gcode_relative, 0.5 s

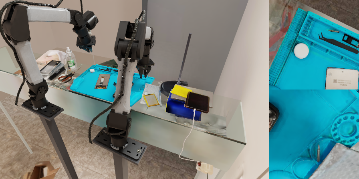R 397 -144 86, 1 0 -100, 71 -70 0, 23. L 371 197 178, 43 19 -88, 50 -86 5, 13. Camera -332 -470 591, 71 37 -60, 47 -88 1

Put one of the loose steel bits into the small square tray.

T1 G91 G1 X0.0 Y0.0 Z0.0 A0.0 B0.0 C0.0 S23.7
T2 G91 G1 X-17.4 Y13.2 Z27.3 A0.5 B1.3 C-5.2 S13.7
